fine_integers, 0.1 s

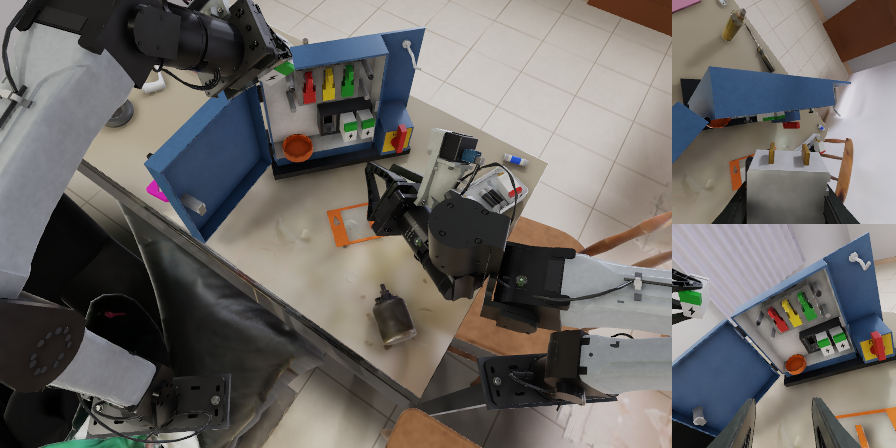R 253 -42 243, 92 34 -17, 22 -84 -49, 42. L 377 101 325, 54 -52 -66, 2 -78 63, 45. Camera -60 53 693, 46 -5 -88, -6 -100 2
25300,-4204,24330,-20530,1717,-15688,4188,37739,10144,32536,23834,2750,6888,4476

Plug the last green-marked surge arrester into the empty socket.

25302,-4216,24336,-20543,1718,-15691,4198,35516,6683,30843,22710,4040,5613,3009
